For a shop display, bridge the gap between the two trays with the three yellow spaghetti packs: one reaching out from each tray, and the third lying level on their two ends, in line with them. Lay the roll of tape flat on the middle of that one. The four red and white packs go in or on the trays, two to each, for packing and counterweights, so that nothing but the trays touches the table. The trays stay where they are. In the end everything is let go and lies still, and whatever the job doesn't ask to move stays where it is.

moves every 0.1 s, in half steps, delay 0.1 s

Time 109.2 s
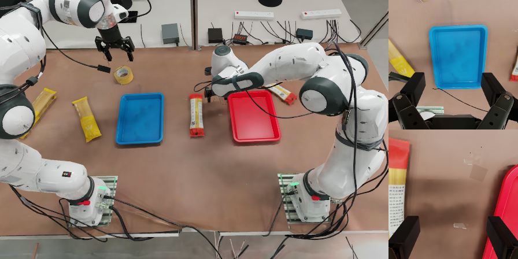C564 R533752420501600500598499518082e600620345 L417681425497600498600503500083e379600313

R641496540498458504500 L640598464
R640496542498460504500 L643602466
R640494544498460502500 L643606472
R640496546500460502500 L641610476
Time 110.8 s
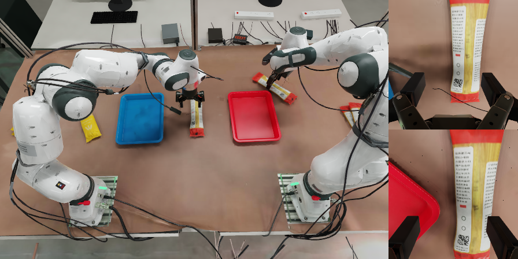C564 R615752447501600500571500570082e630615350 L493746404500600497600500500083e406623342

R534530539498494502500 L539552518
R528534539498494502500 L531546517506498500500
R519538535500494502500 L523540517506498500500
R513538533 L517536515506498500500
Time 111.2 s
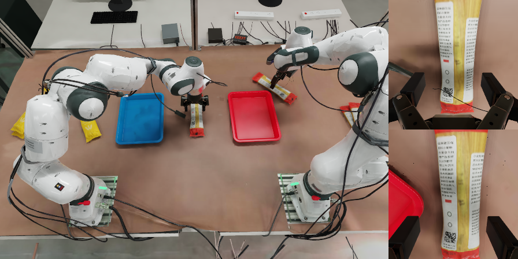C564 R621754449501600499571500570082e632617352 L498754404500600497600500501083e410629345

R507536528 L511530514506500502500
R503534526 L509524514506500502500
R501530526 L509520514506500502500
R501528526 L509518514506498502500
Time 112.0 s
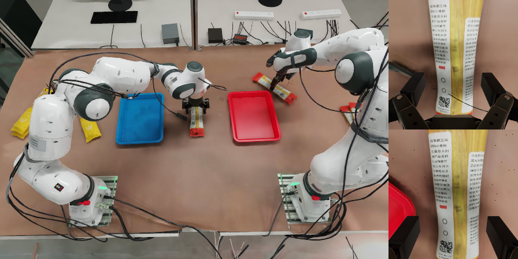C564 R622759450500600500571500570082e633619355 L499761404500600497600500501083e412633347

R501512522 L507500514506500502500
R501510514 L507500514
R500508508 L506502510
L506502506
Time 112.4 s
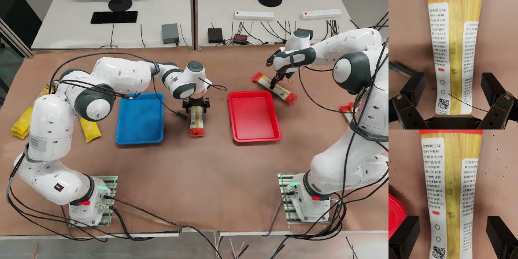C564 R622761453500600500569500572082e633621357 L499760405500600499600500501083e413633347

R498498496 L502502504
R498494494
R498494494
R498494494
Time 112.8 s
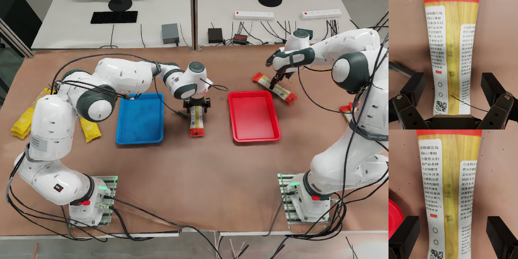C564 R622761453500600500569500572082e633622358 L500761406500600500600500501083e414634347

R498494494 L496498498
R498494494 L498498498
R498494494 L498498498
R498494494 L498498498
R498494494 L498498498
R498494494 L498498498
R496496494 L498498498
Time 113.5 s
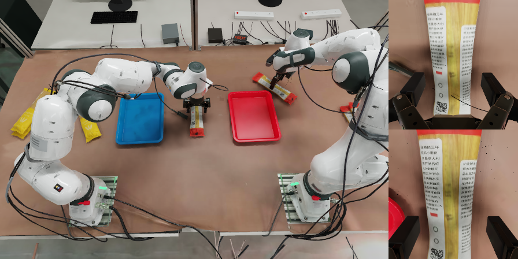C564 R623761453500600500569500572082e633622358 L500761406500600500600500501083e414634347

R496500494
R496502494
R498502494
R500502496
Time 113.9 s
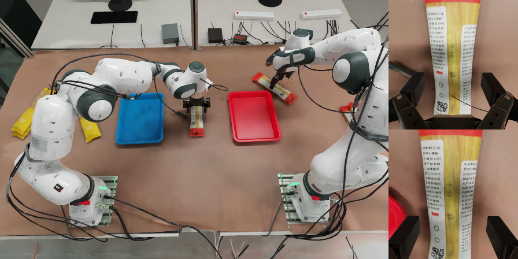C564 R622760453500600500569500572082e632622357 L500761406499600499600501501083e414634347

hold
hold
hold
hold
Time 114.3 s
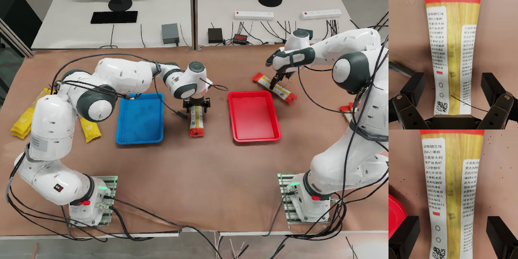C564 R622761453500600499569500572082e632622357 L500761406499600499600501501083e414634347

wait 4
R498512500 L498510498
R500524500 L498520496
R500532502 L498530496
R500538504 L498538496
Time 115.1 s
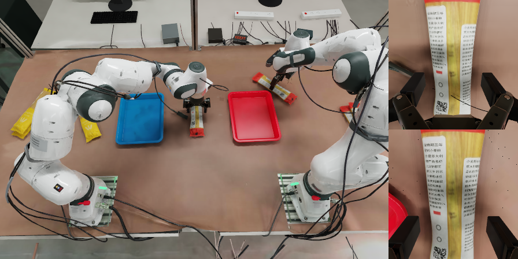C564 R622761452500600499569500572082e633621357 L500761406499600499600501501083e414634347

R498538508 L500540498
R498536510 L502536500
R498534512 L504534504
R498534512 L506532506
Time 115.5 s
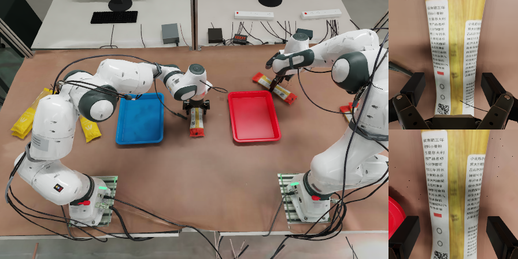C564 R622764451500600499569501572082e633622358 L499764404498600498600502501083e414636348

R497534514 L508534508
R497534514 L508534508
R497528514 L508528508
R499524514 L508524510
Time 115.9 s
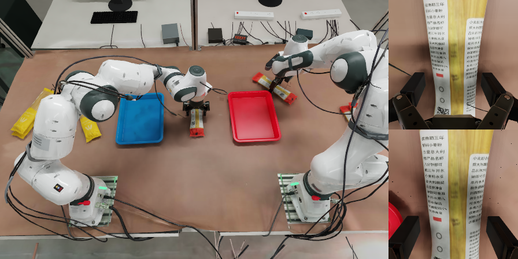C564 R622767451500600499570501572082e633623359 L499767404498600498600502500083e414637348

R499518516 L508518510
R499516516 L508516512
R497516516 L508514512
R497516516 L508514512
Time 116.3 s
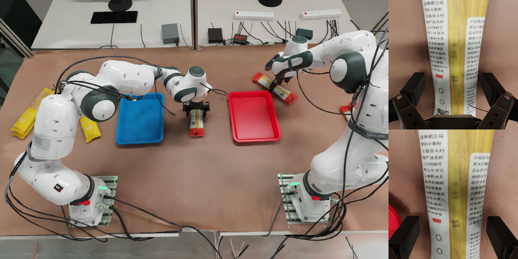C564 R622767451500600499570501572082e633624360 L499768404498600498600502500083e415637349

R497516514 L506514508
R499512514 L506512504
R499508514 L504506502
R502502510 L504502500
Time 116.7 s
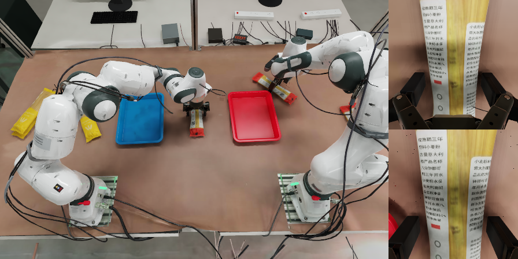C564 R622769452499600500569501572082e632625361 L499770405500600499600500501083e415638349

R502498506 L502498502
R504496500 L502496502
R504496496
R504496494
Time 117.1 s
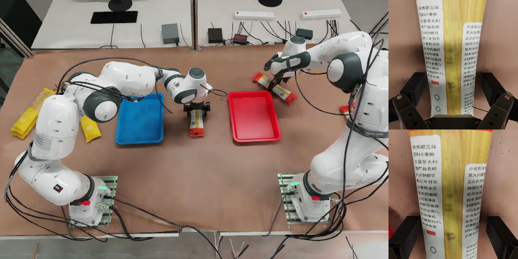C564 R622770453499600500569500572082e632626362 L500770405500600500600500501083e416639349

R502498494
R502498494
R502498494
R502498494
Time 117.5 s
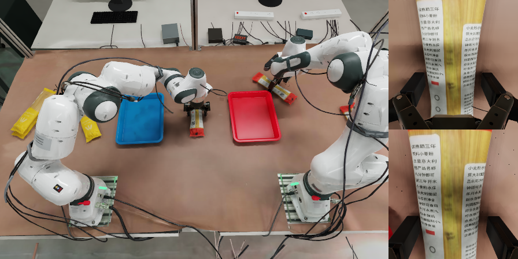C564 R622770453500600500569500572082e632626362 L500769406500600500600500501083e416639349

R500496494
R500496496
R500496496
R500496496
R500496498
R500496498
R500496498
R500496498
R500498498
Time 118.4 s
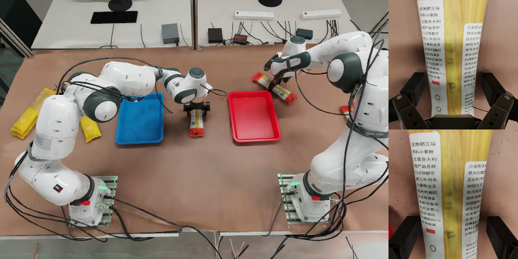C564 R622770453500600500569500572082e632626361 L500770405499600499600501501083e416639349

hold
hold
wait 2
R500500496500500502460 L500500500500500498460
R500500496500500502460 L500500500500500498460
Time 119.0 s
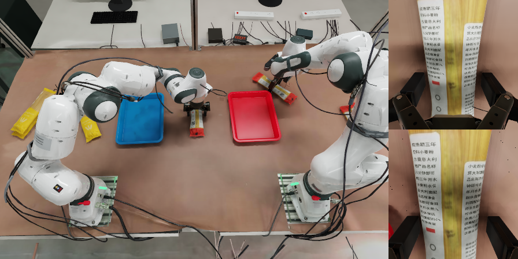C564 R622769453500600500569500572082e632626361 L500770405499600499600501501082e416639349

R500500496500500502460 L500500500500500498460
R500500498500500500460 L500500500500500498460
R500502498500500502460 L498502498500500500460
R500502498500502502460 L498502498500500500460
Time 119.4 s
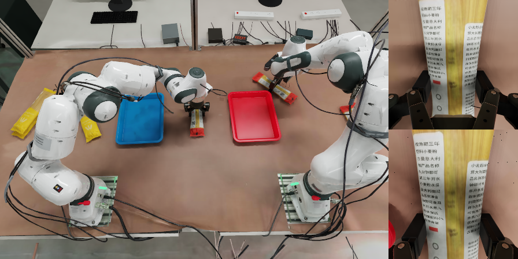C564 R622769453500600500569500572063e632626361 L500769406499600500600501501063e416638349

R500502498500502502460 L498502498500500500460
R500502498500500502460
hold
hold
hold
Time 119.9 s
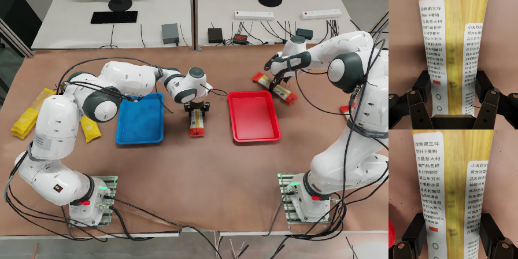C564 R622769453500600500569500572063e632626361 L500769406499600500600501501063e416638349

hold
R498486500 L498484498
R498468500 L498466498
R496426496 L480424497
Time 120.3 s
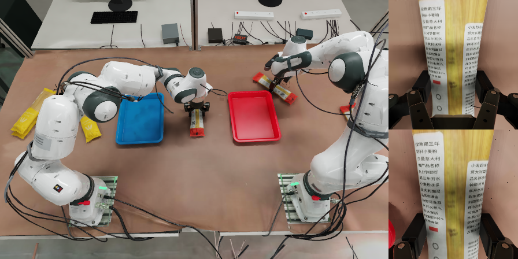C564 R622769452500600499570501572063e633625361 L500769406499600500600501501063e415638349

R490386496 L462384494
R457372462500514500490 L412368491
R425372429502528500490 L369364485
R394404392502548500490 L329392477498500500490
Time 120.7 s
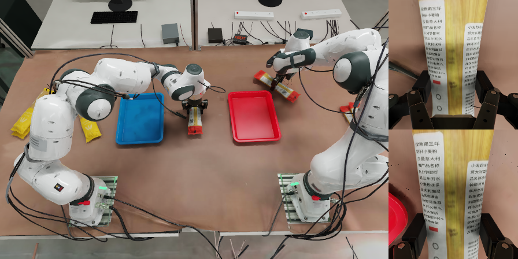C564 R622760450500600499572501569063e633620356 L495761406499600501600501502063e411632347

R377434367502560502490 L307422470
R372458359502566502490 L303448466498498496490
R373468365504568502490 L309462464
R381472373506568502490 L317466465
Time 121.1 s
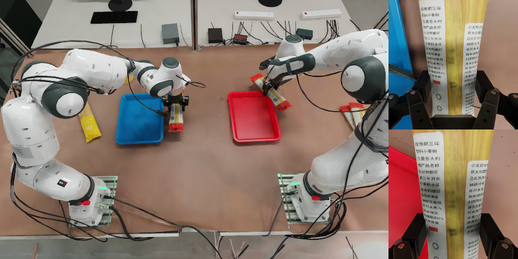C564 R606753430501600497589501546063e627610343 L468754405498600499600502502063e397617340

R383472381506570502490 L323464467
R392476396508560502490 L337464472502498494490
R400478408508550504490 L349466478
R415490431508532504490 L375478483504500496490
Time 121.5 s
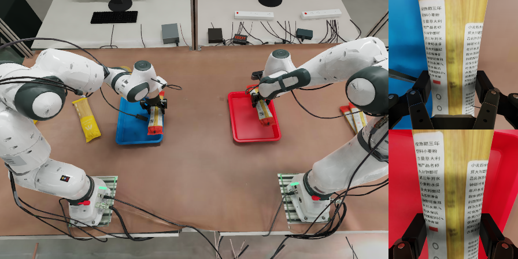C564 R590754410502600497599499515063e623605333 L440755401498600497600502503063e387609333

R428502447506518504490 L394490490504500496490
R447516474506510504490 L432506495504500496490
R460526496506506504490 L462520502504500494490
R471530515506504504490 L488524508504500494490
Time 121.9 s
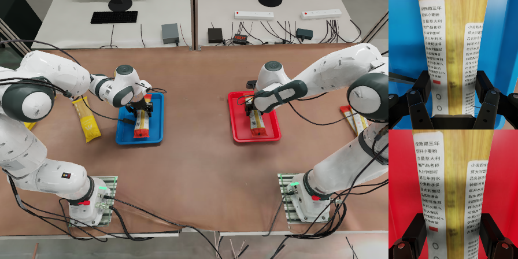C564 R582758398501600497600499506063e621604330 L423758397498600497600502504063e383606329

R475534525506502504490 L501526514504502496490
R477532529506502502490 L507526518504502496490
R479528533506502502490 L509524522506504498490
R481520533506500500490 L509518524506502498490
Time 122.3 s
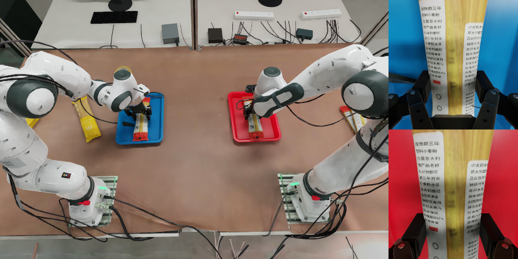C564 R581764396500600497600500504063e620606334 L421764396500600497600500505063e382607332

R483516535506500500490 L509512524
R483512535506500500490 L509504524
R483514533 L509500524
R483514533 L509498522
